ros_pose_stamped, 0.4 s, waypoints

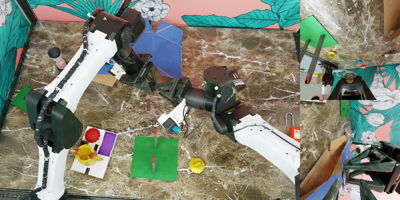R 335 8 203, 34 88 -34, 11 32 94, 30. L 353 38 192, -20 -50 -84, 92 -38 1, 29. Camera -3 3 873, 41 5 -91, 6 -100 -2
right_pose: {position: {x: 0.3351, y: 0.0078, z: 0.2031}, orientation: {x: 0.148, y: 0.804, z: 0.565, w: 0.110}}
right_gripper: {position: 0.0297}
left_pose: {position: {x: 0.3534, y: 0.0384, z: 0.1921}, orientation: {x: 0.799, y: 0.531, z: -0.233, w: 0.161}}
left_gripper: {position: 0.0294}

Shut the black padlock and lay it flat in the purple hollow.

right_pose: {position: {x: 0.3175, y: -0.0270, z: 0.2137}, orientation: {x: 0.237, y: 0.786, z: 0.570, w: 0.033}}
right_gripper: {position: 0.0299}
left_pose: {position: {x: 0.3540, y: 0.0345, z: 0.1970}, orientation: {x: 0.785, y: 0.542, z: -0.249, w: 0.171}}
left_gripper: {position: 0.0157}
